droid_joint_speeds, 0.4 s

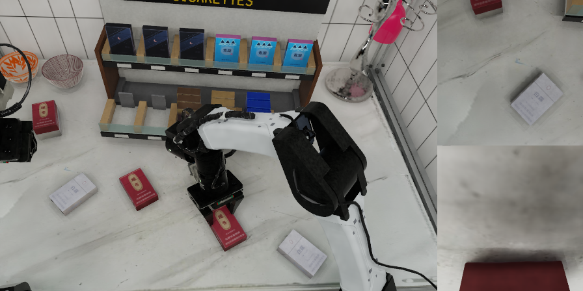R joints 46 126 91 -74 -6 18, 218 -52 22, -30 -16 -94, 45 -89 1, 49. L joints 8 63 65 -61 4 7, 269 328 219, 49 1 -87, 0 -100 -1, 71. Camera -120 3 742, 59 -7 -80, -5 -100 5

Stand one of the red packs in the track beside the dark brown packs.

[0.08, -0.15, 0.34, -0.03, 0.12, 0.35, 0.58, 0.00, 0.00, 0.00, 0.00, 0.00, 0.00, 0.21]
